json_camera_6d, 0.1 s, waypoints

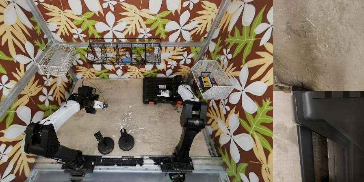R 243 59 955, -23 36 90, 11 -91 39, 49. L -301 100 890, 9 18 98, -15 97 -17, 89. Camera 889, -2 -62 -79
{"right": {"position": [0.243, 0.059, 0.955], "rotation": [-0.966, -0.189, -0.174, 0.108, -0.914, 0.392], "gripper": 0.049}, "left": {"position": [-0.301, 0.100, 0.890], "rotation": [0.984, 0.131, -0.119, -0.150, 0.974, -0.169], "gripper": 0.089}}

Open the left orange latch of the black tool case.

{"right": {"position": [0.240, 0.060, 0.961], "rotation": [-0.954, -0.207, -0.215, 0.104, -0.906, 0.411], "gripper": 0.049}, "left": {"position": [-0.302, 0.101, 0.891], "rotation": [0.984, 0.134, -0.116, -0.153, 0.973, -0.175], "gripper": 0.090}}
